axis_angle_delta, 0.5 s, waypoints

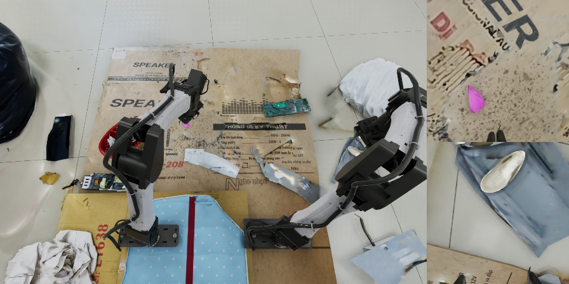R 297 -511 145, 3 -12 -99, -95 -30 1, 45. L 450 107 87, 33 15 -93, 73 -67 15, 0. Camera -1 -2 834, 40 1 -92, 0 -100 -1

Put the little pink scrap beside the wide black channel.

right position: 0.0 0.0 0.0; rotation: -0.61 -0.78 0.17 0.1; gripper: 4.5
left position: 1.0 0.1 -3.4; rotation: -0.50 0.85 0.14 15.1; gripper: 3.6
